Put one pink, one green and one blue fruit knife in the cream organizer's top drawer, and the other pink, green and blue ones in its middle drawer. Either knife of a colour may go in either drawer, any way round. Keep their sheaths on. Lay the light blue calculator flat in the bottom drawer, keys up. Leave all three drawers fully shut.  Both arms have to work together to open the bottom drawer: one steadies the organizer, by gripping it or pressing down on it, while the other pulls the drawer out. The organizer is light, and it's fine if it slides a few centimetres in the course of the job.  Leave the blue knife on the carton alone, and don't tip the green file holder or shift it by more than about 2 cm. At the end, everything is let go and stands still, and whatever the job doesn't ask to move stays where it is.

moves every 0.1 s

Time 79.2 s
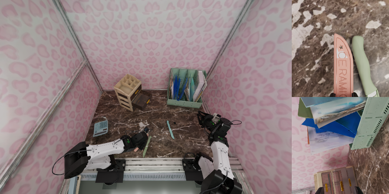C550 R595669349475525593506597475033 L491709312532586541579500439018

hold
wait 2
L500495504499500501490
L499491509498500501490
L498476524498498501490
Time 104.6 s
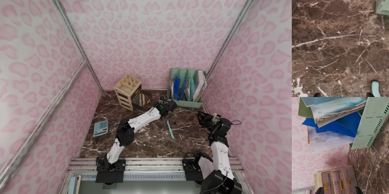C550 R594669349475525593506597476033 L527682361499581559600503498049

L519510470499497502500
L515510477500497502500
L515514476500497503500
L516514475500497503500
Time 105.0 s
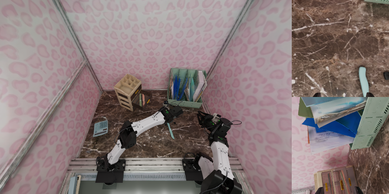C550 R594669349475525593506597476033 L534684353501581559600501498049

L520516471500497503500
L515513477500498503500
L515513475500498503500
L513512478500497503500
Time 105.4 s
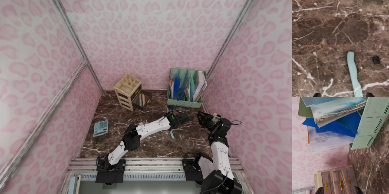C550 R594669349475525593506597476033 L542687343501582557600500497049

L515512478501497502500
L513513479501498503500
L506512484500498504500
L504509488501498504500
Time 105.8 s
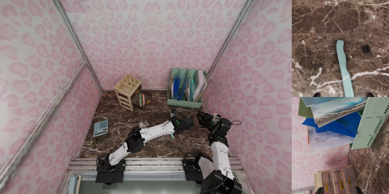C550 R594669349475525593506597476033 L548690337502582557600499497049

L502508492501497504500
L502508491501498504500
L502509491501498504500
L501510490501499504500
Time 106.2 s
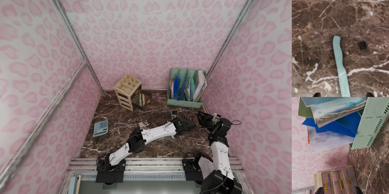C550 R594669349475525593506597476033 L550690334502582557600498499049

L501509492501499504500
L500508494501499504500
L499507496501499504500
L498507496501499505500
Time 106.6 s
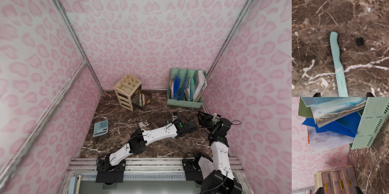C550 R594669349475525593506597476033 L551691333502583556600498499049

L498506498500500504500
L499505499500500502500
L497506499
L497506499
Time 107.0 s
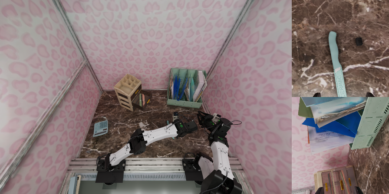C550 R594669349475525593506597476033 L551691333503582556600497499049

L497506499500500503500
L497504499
L497504499
L497504499
L497504499
L497504499
L497504499
L497504499
L497504499
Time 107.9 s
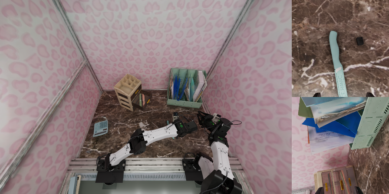C550 R594669349475525593506597476033 L551691333502583556600498499049

L498504499
L498504499
L498504499
L498504499
L498504499
L498504499
L498503499
L499509501499501501500
L500515502497501500500
L500529504496501501500
L501538506496501501500
L502542508496501501500
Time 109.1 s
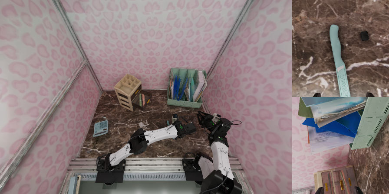C550 R594669349475525593506597476033 L551699332501584554600500498049

L501547511496500501500
L502550513496500500500
L502539511497500499500
L502536510497501499500
